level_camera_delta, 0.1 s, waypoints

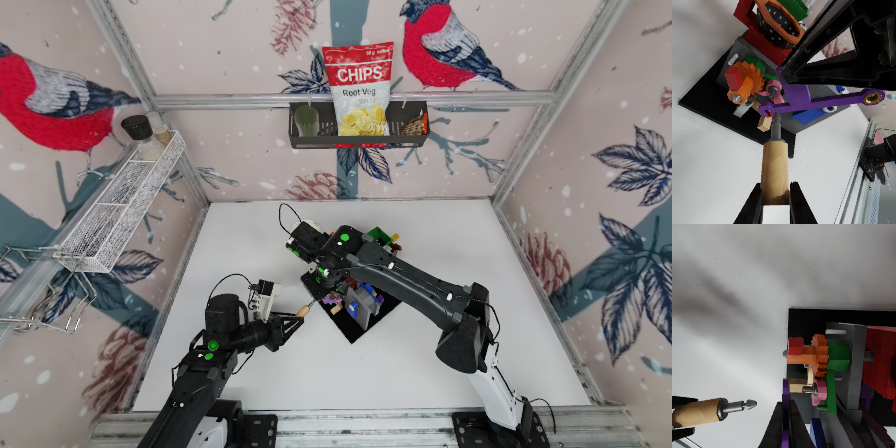R -44 641 342, -20 95 23, 77 1 64, 5. L -103 674 266, 78 42 46, 62 -60 -51, 17. Camera 798, -1 76 65, 100 1 0

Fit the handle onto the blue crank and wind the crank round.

R500499501500500500495 L519497474493508494483
